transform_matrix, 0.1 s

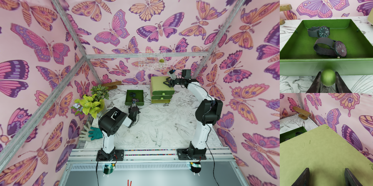R 558 -178 238, 55 71 -44, 79 -61 2, 59. L 413 133 39, 93 -1 -37, -3 -100 -4, 24. Camera -47 69 797, 64 0 -77, -1 -100 -2
right matrix: 0.253 0.795 0.552 0.558 0.355 -0.607 0.711 -0.178 0.900 0.016 -0.436 0.238; gripper: 0.059
left matrix: 0.364 -0.031 0.931 0.413 -0.051 -0.999 -0.013 0.133 0.930 -0.043 -0.366 0.039; gripper: 0.024

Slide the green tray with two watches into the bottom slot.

right matrix: 0.281 0.801 0.529 0.555 0.364 -0.599 0.713 -0.178 0.888 -0.007 -0.460 0.227; gripper: 0.060
left matrix: 0.324 0.060 0.944 0.375 0.006 -0.998 0.062 0.139 0.946 -0.015 -0.323 0.059; gripper: 0.001
